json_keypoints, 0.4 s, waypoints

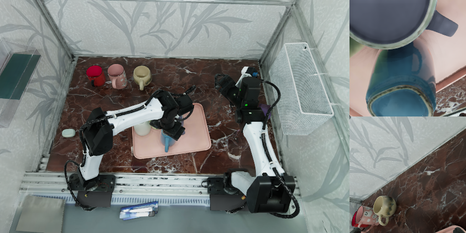R 373 -247 281, 87 30 -39, -8 -70 -71, 77. L 211 -20 121, 1 2 -100, -51 -86 -2, 94. Camera -163 -46 989, 46 -1 -89, 2 -100 2
{"right": {"points": [268.1, -283.0, 327.5, 376.3, -213.2, 315.4, 369.0, -280.7, 246.7]}, "left": {"points": [210.7, -22.4, 240.5, 182.3, -68.8, 119.3, 240.6, 28.9, 121.7]}}

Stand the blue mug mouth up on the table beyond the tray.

{"right": {"points": [268.6, -282.9, 327.5, 376.7, -213.3, 314.5, 369.1, -280.2, 246.4]}, "left": {"points": [214.1, -20.9, 195.0, 185.1, -70.9, 74.8, 242.2, 30.1, 75.1]}}
